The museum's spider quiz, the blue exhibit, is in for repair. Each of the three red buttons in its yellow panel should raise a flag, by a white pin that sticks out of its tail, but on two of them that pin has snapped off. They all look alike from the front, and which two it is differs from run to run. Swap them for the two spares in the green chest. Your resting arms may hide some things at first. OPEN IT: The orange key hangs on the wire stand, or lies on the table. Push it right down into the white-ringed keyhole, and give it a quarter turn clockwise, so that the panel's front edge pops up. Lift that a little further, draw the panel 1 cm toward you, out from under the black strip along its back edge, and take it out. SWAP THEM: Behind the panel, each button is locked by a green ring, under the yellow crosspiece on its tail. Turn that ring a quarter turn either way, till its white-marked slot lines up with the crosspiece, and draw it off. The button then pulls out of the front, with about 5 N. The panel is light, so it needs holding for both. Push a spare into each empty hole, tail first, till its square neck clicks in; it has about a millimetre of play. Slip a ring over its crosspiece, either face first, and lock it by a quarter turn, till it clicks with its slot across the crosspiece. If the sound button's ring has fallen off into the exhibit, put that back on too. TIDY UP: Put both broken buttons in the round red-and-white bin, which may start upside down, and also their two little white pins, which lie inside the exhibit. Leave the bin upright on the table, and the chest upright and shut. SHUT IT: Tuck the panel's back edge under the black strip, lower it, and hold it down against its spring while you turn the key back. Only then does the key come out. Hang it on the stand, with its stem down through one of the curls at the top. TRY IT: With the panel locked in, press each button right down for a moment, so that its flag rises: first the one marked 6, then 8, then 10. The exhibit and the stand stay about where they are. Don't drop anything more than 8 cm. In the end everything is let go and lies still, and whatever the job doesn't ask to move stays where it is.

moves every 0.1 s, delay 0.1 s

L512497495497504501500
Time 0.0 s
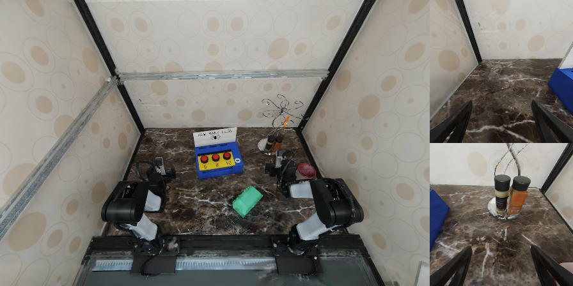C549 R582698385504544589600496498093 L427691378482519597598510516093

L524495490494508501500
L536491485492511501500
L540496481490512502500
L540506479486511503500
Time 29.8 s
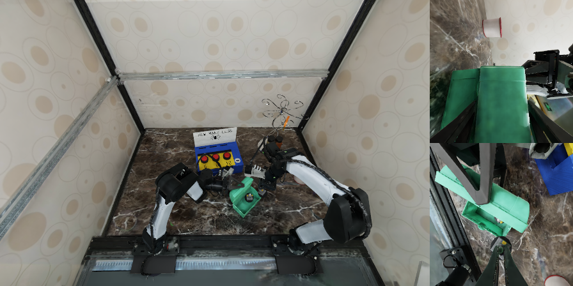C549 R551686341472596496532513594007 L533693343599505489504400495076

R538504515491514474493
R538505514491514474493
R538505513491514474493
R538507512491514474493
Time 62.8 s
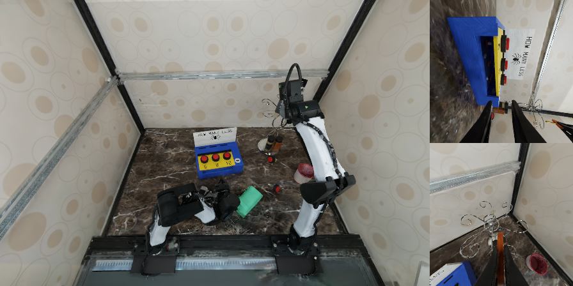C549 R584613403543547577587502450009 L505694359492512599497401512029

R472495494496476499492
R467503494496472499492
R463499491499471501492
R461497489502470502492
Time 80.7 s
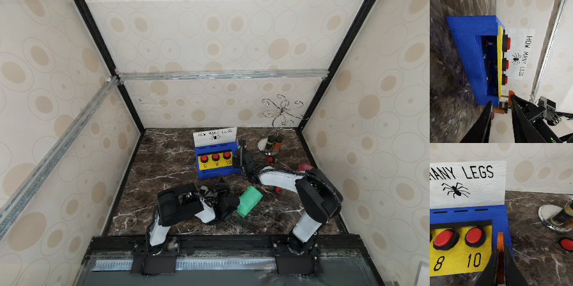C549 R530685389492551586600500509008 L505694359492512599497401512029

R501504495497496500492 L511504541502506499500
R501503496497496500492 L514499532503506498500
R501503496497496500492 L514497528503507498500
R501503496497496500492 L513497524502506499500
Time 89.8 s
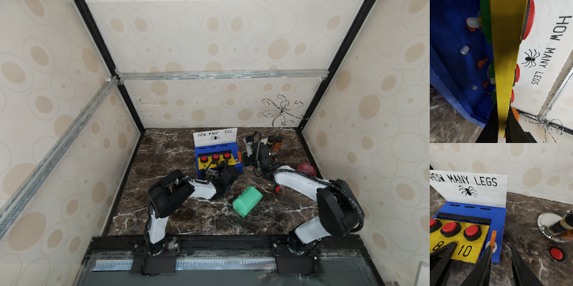C549 R537677387474553581595501530029 L509693382501534594495406534007

L502463504504498499492
L503462506506498498492
L504461508507498497492
L505459509507498497492
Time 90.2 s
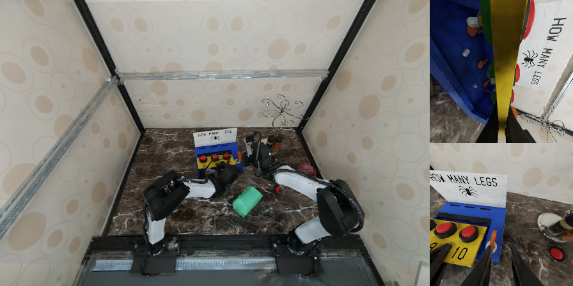C549 R537677387474553581595501530029 L508691380499539592498408539007

L506457509508498496492
L506456509508498496492
L505458509508498496492
L505462509508498496492
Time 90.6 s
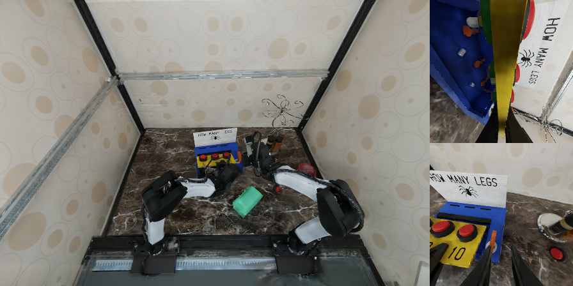C549 R537677387474553581595501530029 L508688380499539592498408539007

L505464508508498496492
L505466508508498496492
L505466509508498495492
L506465509509498495492
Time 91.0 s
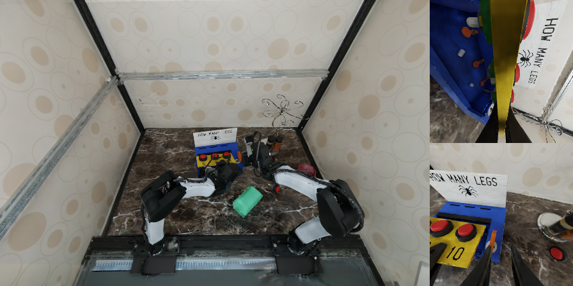C549 R537677387474553581595501530029 L508687380499540592499408539007

L506465509509498495492
L505468508508498496492
L503476506507499497492
L501488503504499499492
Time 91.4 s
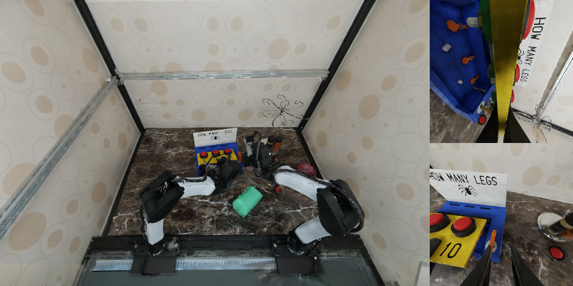C549 R537677386475554580595501530029 L509682381499536593495407536007

L500498501
L500502500
L500503500
L501503500
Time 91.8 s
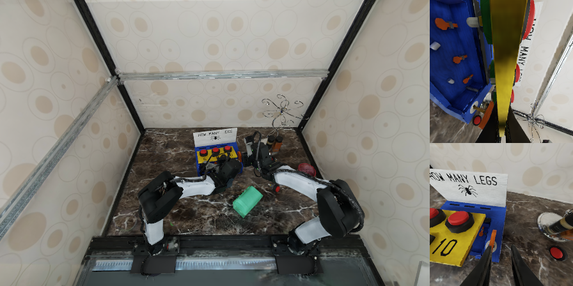C549 R537677386475554580595501530029 L509678382498532595494405532007

L501503500
L501503500
L501503500
L501503500
L501503500
L501503500
L486502498499503502492
L471500497499504504492
L472500495499505504492
R494499499498500499500 L465494495501505504492
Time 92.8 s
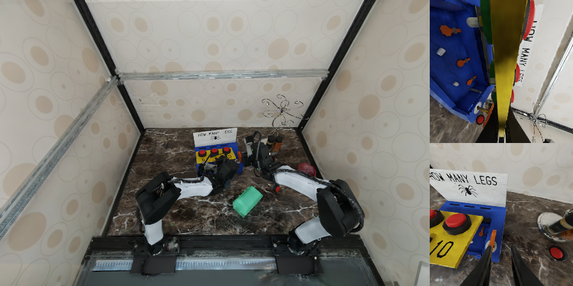C549 R537677386475554580595501530029 L505679381499533594497406533007

R488497498495499498500 L466491494501507504492
R483495498493498497500 L460494490501508505492
R484493500495498498500 L470495494501507504492
R480500499492498497500 L472495494501507504492
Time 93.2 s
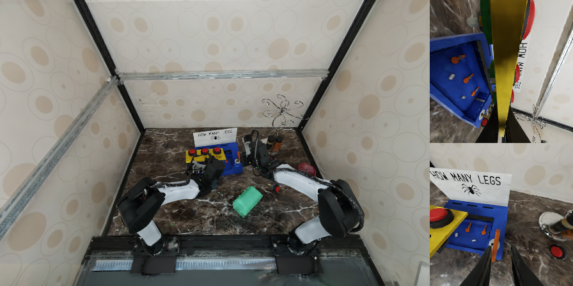C549 R535675386474556579595500531029 L492677379501533595502405533007

R476509496487498494500 L471497492500508505492
R471510496485498493500 L464498490500508505492
R468512495484498493500 L460495490500508505492
R469518492483498493500 L462496490500509505492
